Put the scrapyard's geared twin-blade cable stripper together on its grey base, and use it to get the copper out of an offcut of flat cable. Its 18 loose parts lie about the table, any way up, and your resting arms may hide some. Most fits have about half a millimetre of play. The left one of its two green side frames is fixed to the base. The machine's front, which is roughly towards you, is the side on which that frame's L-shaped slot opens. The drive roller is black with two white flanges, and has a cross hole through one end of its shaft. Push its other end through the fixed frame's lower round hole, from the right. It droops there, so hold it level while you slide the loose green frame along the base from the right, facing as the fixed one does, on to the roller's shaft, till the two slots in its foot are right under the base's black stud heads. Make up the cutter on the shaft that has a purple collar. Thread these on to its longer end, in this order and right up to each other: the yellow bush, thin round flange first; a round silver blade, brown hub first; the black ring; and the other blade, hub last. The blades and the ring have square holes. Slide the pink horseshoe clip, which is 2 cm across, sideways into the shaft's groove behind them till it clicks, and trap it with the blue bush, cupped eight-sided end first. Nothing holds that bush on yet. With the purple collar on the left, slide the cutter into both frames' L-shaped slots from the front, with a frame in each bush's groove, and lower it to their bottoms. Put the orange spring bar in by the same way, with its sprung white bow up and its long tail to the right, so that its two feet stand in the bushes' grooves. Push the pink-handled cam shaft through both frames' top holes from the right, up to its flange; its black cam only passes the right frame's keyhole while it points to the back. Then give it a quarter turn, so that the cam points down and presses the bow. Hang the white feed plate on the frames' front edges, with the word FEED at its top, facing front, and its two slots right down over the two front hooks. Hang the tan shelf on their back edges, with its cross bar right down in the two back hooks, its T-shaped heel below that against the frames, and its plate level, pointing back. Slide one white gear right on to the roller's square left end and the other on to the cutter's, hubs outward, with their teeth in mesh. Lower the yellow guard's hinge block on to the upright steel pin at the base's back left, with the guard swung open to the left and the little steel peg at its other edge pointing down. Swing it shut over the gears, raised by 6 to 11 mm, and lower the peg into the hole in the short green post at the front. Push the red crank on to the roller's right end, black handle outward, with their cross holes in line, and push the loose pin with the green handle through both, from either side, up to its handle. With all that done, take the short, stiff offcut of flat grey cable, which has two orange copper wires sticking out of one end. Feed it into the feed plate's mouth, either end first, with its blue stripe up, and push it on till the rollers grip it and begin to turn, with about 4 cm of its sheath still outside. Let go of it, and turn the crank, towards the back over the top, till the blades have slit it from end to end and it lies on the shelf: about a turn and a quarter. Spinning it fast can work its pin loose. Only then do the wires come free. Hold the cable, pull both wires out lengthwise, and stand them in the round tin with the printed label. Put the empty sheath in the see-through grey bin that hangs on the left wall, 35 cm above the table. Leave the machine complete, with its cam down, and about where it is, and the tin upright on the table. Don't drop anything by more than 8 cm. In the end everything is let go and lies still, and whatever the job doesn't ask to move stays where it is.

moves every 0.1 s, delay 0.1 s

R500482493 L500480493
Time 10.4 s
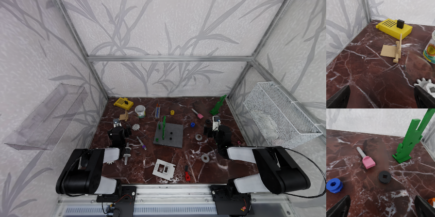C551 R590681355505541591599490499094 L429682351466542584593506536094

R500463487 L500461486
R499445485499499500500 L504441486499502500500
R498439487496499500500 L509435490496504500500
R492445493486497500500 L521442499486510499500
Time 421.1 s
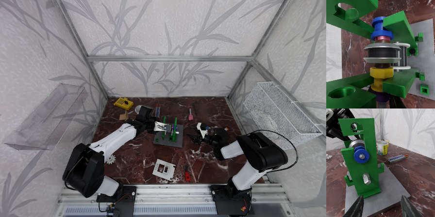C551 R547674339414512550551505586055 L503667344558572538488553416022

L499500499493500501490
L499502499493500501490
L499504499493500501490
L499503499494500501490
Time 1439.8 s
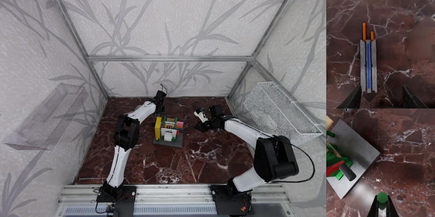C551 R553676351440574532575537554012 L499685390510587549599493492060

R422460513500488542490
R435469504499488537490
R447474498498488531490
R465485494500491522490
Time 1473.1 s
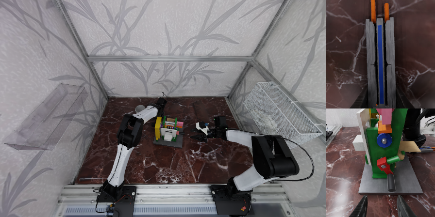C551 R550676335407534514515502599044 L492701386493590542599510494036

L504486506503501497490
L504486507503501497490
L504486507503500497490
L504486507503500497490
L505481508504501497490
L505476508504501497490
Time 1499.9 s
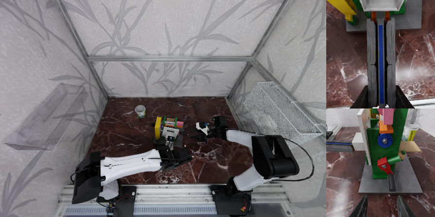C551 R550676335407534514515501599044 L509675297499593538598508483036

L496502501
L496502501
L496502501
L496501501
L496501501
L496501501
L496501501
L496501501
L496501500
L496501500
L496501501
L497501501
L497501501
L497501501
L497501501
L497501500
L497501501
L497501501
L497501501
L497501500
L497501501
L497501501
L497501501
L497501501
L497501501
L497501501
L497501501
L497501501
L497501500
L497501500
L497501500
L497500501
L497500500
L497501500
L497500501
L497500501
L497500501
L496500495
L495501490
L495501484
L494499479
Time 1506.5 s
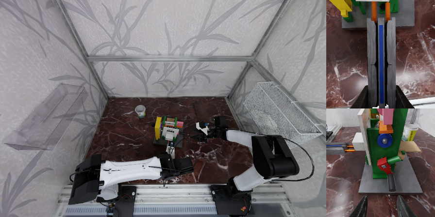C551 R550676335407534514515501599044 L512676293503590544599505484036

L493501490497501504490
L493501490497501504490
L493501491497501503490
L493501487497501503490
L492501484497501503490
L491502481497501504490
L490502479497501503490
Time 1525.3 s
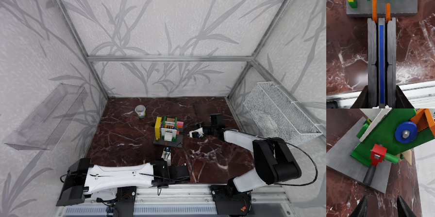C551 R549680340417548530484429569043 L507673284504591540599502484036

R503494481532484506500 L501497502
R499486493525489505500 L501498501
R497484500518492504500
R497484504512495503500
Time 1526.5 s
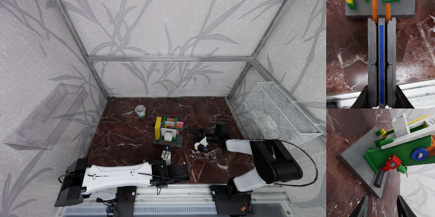C551 R550680335411535530481413544043 L507672285506591540599500484036

R499494502
R499494502
R499494502
R499494502
R499494502
R499495502
R499496502
R500496503
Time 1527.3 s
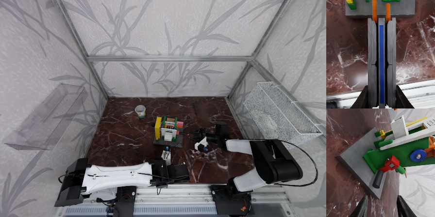C551 R550680334411534530481412544043 L507672285506591540599500484036

R500496502
R500497502
R500497502
R500497502
R500497502
R500497502
R500497502
R500497502
R499497502
R499497502
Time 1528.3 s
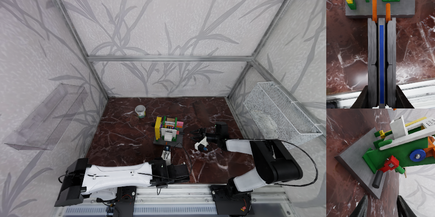C551 R550679335411534530481412544043 L507672285506591540599500484036

R500497502
R500497502
R500497502
R499498501
R499498501
R499498501
R499498501
R499498501
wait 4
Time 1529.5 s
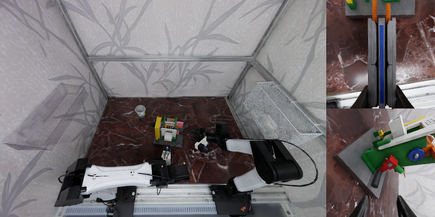C551 R550679335411533530482412544043 L508672285506591540599500484036

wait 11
L500501501501500499490
L500502502
L499503504502499499490
L498503504503499499490
L497503506503499499490
L497502507504499498490
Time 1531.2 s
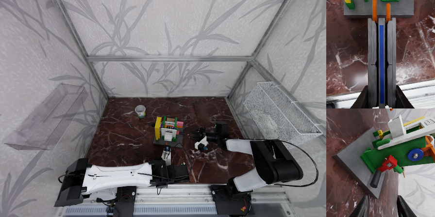C551 R550679335411533530482412544043 L508673285507591540599499484036

L497502508504499498490
L497502509504499498490
L497502509505500499490
L497502509505500499490
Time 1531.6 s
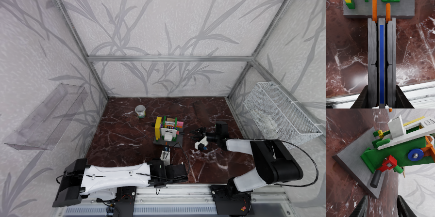C551 R550679335411533530482412544043 L507674286509591541599497485036

L498501508505500499490
L498499507504500500490
L498499507503500500490
L498499506503500501490
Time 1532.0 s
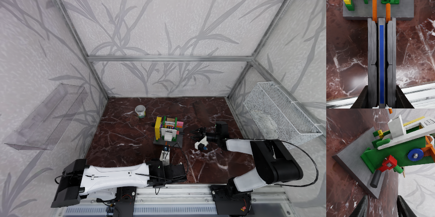C551 R550679335411533530482412544043 L507674286510590542599496484036

L497499506503499501490
L497499505503500501490
L497499505503500501490
L498499505503500501490
L497499505503499501490
L497499505503499501490
L498499505
L498499505
L498499505
L498499505
L497499505
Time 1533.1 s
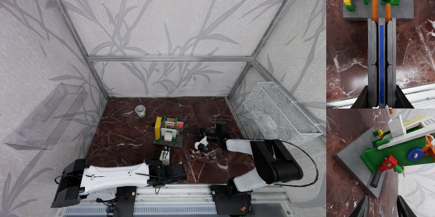C551 R550679335411533530482412544043 L507674287510590543599496484036

L498500504
L498500503
L498500502
L498500502
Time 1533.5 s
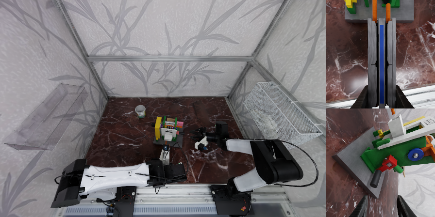C551 R550679335411533530482412544043 L507674287510589544599497485036

L498500502
L499500502
L499501502
L499500502
L499501502
L498500502
L498501502
L498501502
L498501502
L498501502
L498500502
L499501501
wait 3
L499501502
L500501505500501500490
L500501507
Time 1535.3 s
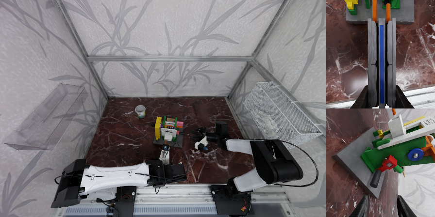C551 R550679335411533530482412544043 L507674288509589545599497485036

L501501507
L501501506499502499490
L502501505
L502502505
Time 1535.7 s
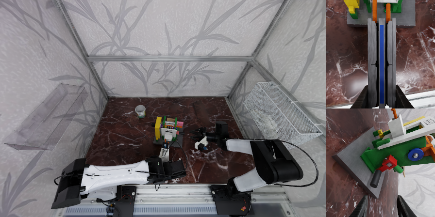C551 R550679335411533530482412544043 L507674291509588546599497486036

L503501504
L504501504498502499490
L504502503498502499490
L504502503498502499490
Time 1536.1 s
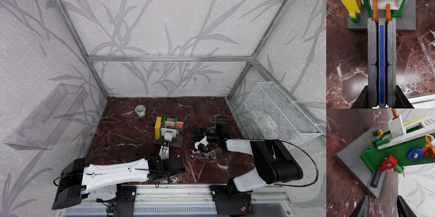C551 R550679335411533530482412544043 L507674293510588546599497486036

L504502504497502500490
L504503504497502500490
L505503504497502500490
L505503504
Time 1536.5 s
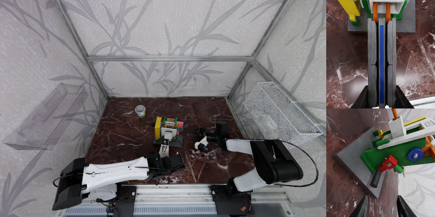C551 R550679335411533530482412544043 L507674295510588546599496485036

L505503505
L506502505
L506502505
L506501503
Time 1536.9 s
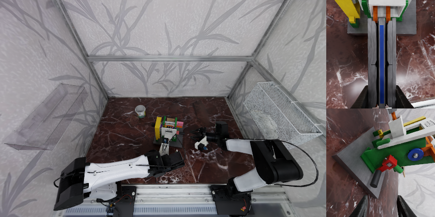C551 R550679335411533530482412544043 L507675297510588546599497485036

L506500502
L506499500
L506499500
L506499500
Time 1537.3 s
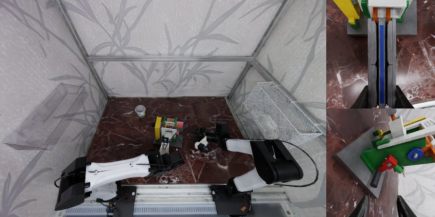C551 R550679335411533530482412544043 L507675298510589545599497485036

L506499500
L506499500
L506499500
L505499499
L504499498
L502500498
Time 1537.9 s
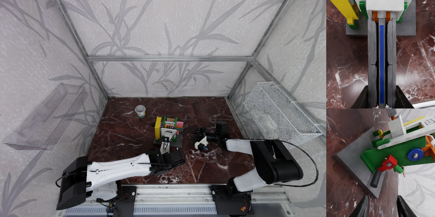C551 R550679335411533530482412544043 L508675298510589545599496485036

L502500499
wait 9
L500500501
L500500503
L501500505
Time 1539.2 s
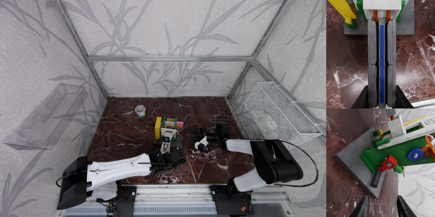C551 R550679335411533530482412544044 L508675298511589544599496484035

L501500507500500499490
L502499507
L503499507499500498490
L503499506
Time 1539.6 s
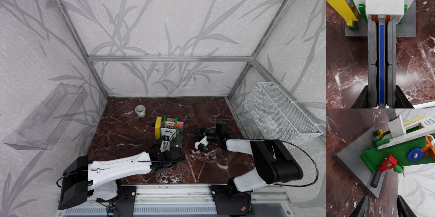C551 R550679335411533530482412544044 L508675300510590543599496485035

L504500508
L504501510
L505501512
L505501515
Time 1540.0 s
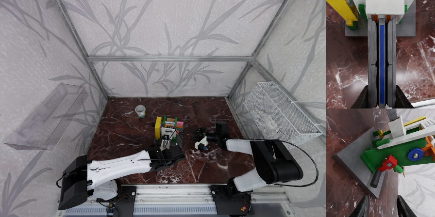C551 R550679335411533530482412544044 L508674300511591541599496484035

L506502517503500498490
L507502519503500498490
L508500522505500497490
L508500524506499497490
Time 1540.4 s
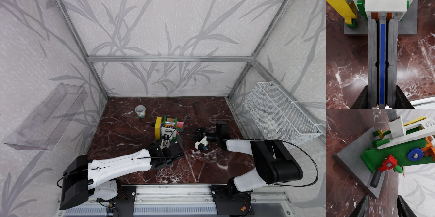C551 R550679335411533530482412544044 L508675300510592537598496483036

L509498527507499497490
L509499529507498497490
L510499531508498497490
L510499531509498496490
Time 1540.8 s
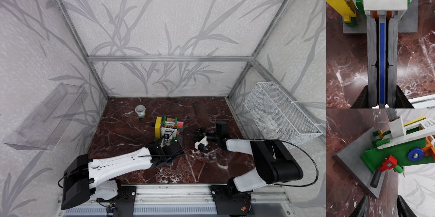C551 R550679335411533530482412544044 L508675300510594533598496482036

L510498531511497496490
L510496532512497495490
L510495532512497495490
L511495532513497495490
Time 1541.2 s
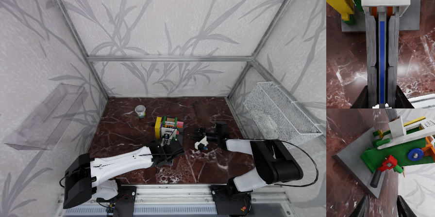C551 R550679335411533530482412544044 L507675299509594532598497481036

L511495532513496495490
L511495532513496495490
L511495532513496495490
L511495532513496495490
L511495532513496495490
L511495532513496495490
L511495532513496495490
L511495532513496495490
L500500500500500500490
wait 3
L501499501500499500490
L501498501499499501490
L502497500498498502490
L502496500498498502490
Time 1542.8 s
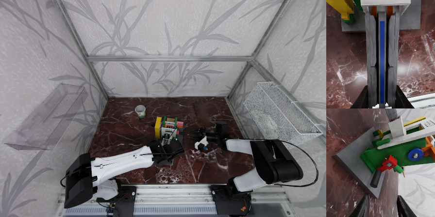C551 R550679335411533530482412544044 L508675299507595530598499481036

L503495500497497501490
L503495499497497501490
L500496497497497502490
L500497496497497502490
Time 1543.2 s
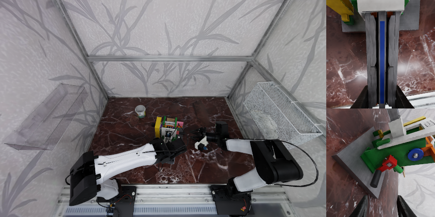C551 R550679335411533530482412544044 L509674300505596529598500482036

L500498497497497501490
L499499497498497500490
L499500497
L499500498
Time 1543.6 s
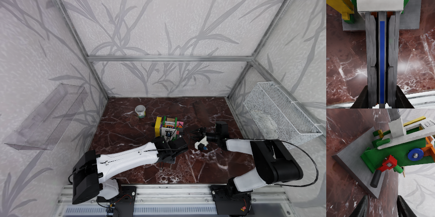C551 R550679335411533530482412544044 L509673300504596527599500483036

L499500498
L499500498
L499500498
L499500498
L499500498
L499500498
hold
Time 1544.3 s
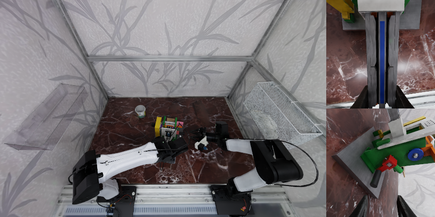C551 R550679335411533530482412544044 L509673300504596527599500484036

hold
hold
hold
hold
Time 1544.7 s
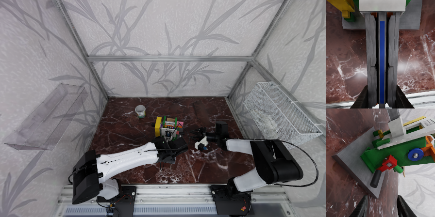C551 R550679335411533530482412544044 L509673299504596527599500485036

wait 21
L501501501
L501502501
L501502502
L501503502501501500490
L502503502
L502503503
L503501504
L503501503
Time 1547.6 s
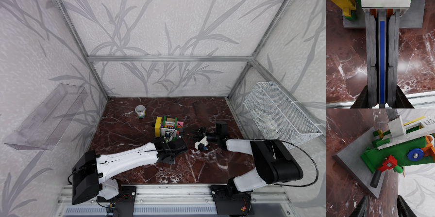C551 R550679335411533530482412544044 L508674299504596526599500485036

L502501503
L502501503
L502501503
L502501503
L502501503
L502501503
L501501502
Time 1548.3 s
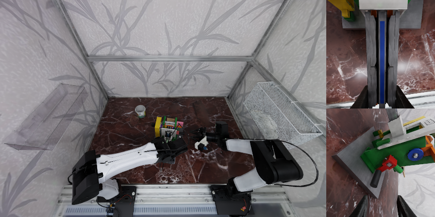C551 R550679335411533530482412544044 L509674299505596527599500484036

L500502502
L500502502
L500502502
L499501502
L499501502
L499501502
L499501502
L499501502
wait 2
L500501502
L500501503
L501501504
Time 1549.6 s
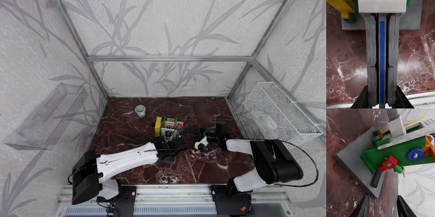C551 R550679335411533530482412544044 L509674300505596527599499484036

L501501505
L502501505
L502501506
L502500506
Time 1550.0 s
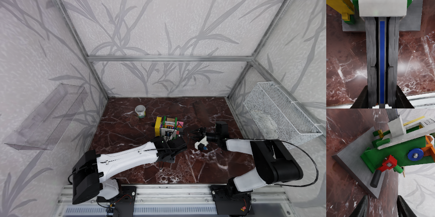C551 R550679335411533530482412544044 L509674301505596527599499484036

L502500506
L503500506
L503500506
L503500504
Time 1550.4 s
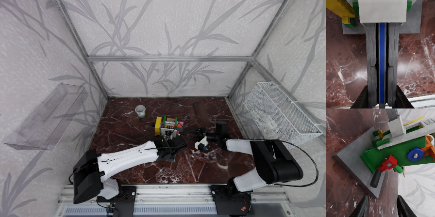C551 R550679335411533530482412544044 L509674303505596528599499484036

L503500503
L502500501
L502499501
L502499501
L502500501
L502500501
L502500501
L502500501
L502500501
L502500501
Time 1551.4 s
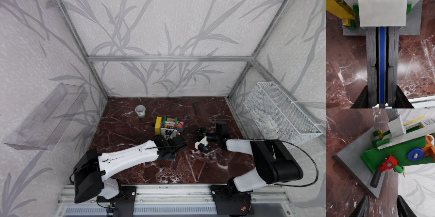C551 R550679335411533530482412544044 L509674303505596528599500484036

hold
hold
hold
hold
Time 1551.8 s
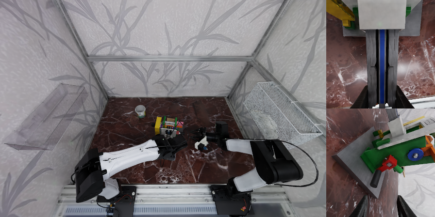C551 R550679335411533530482412544044 L509674304505596528599500484036

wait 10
L501500501
L501500503
L501500505
L502500506
L501501508501500500490
L501501509
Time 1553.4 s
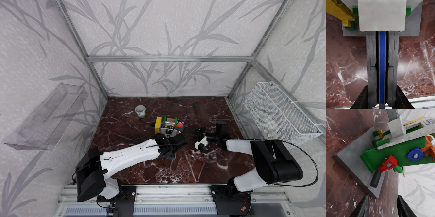C551 R550679335411533530482412544044 L510674304504596527599500485036

L501502509
L501502510502500501490
L501502510
L501502510
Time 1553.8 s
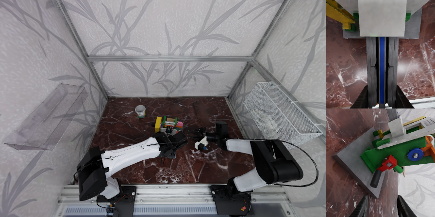C551 R550679335411533530482412544044 L510674306504596527599500486036

L500502508
L500502506
L499502505
L499502505
